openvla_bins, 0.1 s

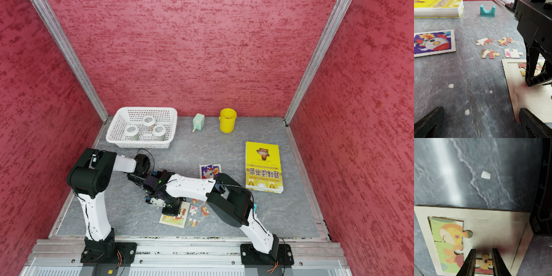R -139 316 837, 0 65 76, 13 -75 64, 19. L -176 243 898, 89 41 19, -21 75 -62, 93. Camera 866, 1 -63 -78

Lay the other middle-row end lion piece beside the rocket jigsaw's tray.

128 128 128 128 128 128 47 128 128 128 128 128 128 254
